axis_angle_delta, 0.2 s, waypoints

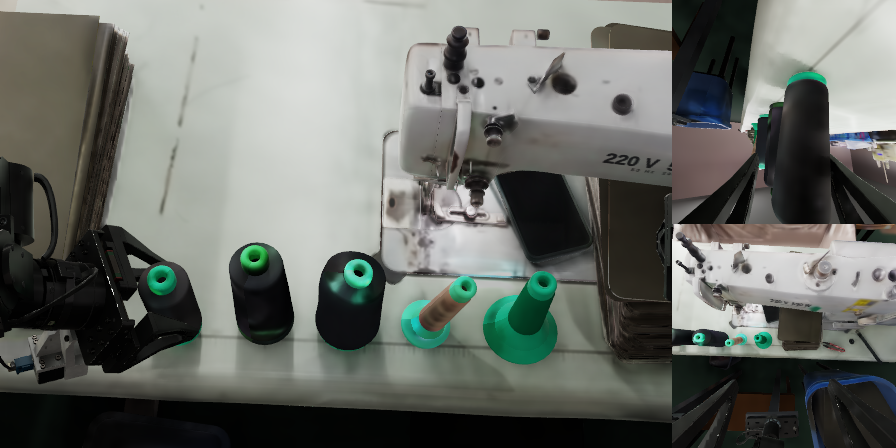R 273 -275 318, 50 -1 -86, 0 -100 1, 95. L 327 147 89, 25 -68 -69, 91 40 -7, 69. Camera -1 -4 849, 48 0 -88, 0 -100 0

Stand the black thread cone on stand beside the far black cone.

right position: 0.0 0.0 0.0
left position: 1.3 0.5 1.2; rotation: 0.17 -0.98 -0.12 4.4; gripper: 6.9
